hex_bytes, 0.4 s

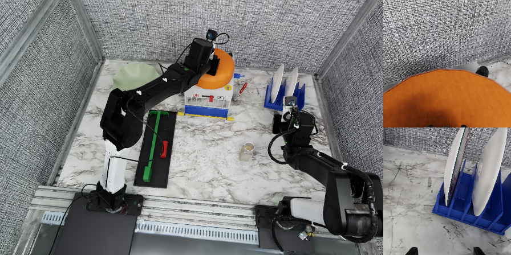R 364 725 504, 8 37 93, 99 -15 -3, 45. L 87 615 690, 39 40 83, 90 0 -43, 21. Camera 871, 1 86 51, 100 -1 0

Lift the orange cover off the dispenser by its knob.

8CB66972592E73B5938839C87F170A80C7DB80CFFF
